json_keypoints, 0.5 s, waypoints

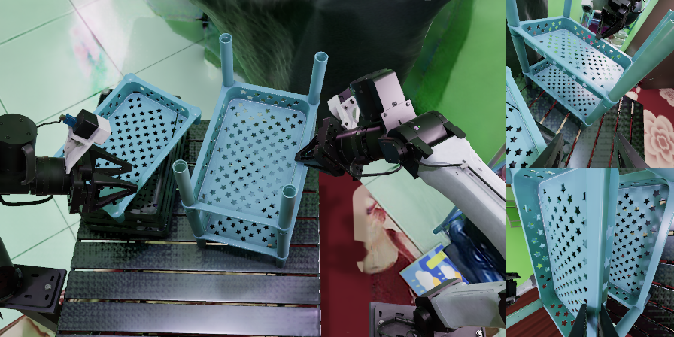R 222 -138 211, 11 71 -69, -9 -69 -72, 11. L 136 144 245, 28 -87 -41, -85 -42 31, 50. Camera -220 -93 988, 47 5 -88, 11 -99 0
{"right": {"points": [209.3, -223.6, 293.8, 223.9, -127.2, 222.1, 221.0, -148.6, 199.5]}, "left": {"points": [102.6, 248.7, 294.9, 105.8, 129.8, 256.2, 165.5, 159.0, 234.7]}}

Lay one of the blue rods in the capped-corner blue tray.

{"right": {"points": [205.2, -228.2, 276.6, 214.9, -143.2, 191.9, 211.7, -158.1, 178.9]}, "left": {"points": [71.8, 190.5, 309.4, 79.8, 66.9, 288.2, 148.8, 95.0, 282.3]}}
